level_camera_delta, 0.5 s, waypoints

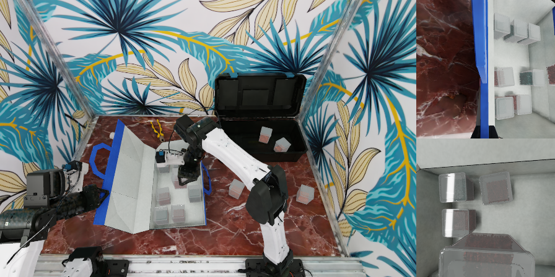R -86 691 373, -39 91 -17, -6 16 98, 50. L -315 639 286, 34 73 60, 88 -47 7, 5. Camera 884, 1 78 62, 100 -1 0

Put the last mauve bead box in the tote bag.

R486525502501499503489 L500500500500500500495
